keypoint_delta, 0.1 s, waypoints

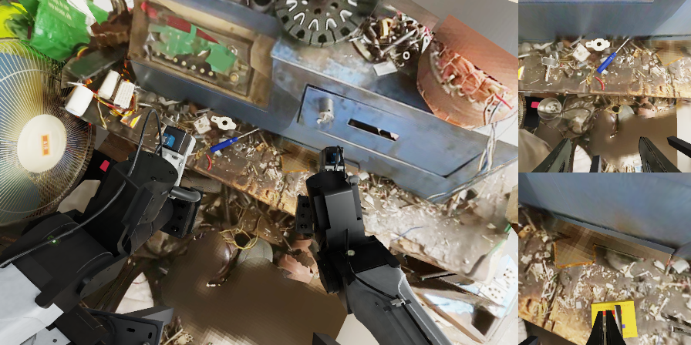R 111 667 154, -1 81 59, 100 3 -3, 4. L -125 570 147, 22 81 54, 92 0 -38, 63. Camera 708, 0 96 29, 100 0 0

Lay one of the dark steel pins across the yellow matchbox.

R502496503500493509492491511 L501500500504500500495500502
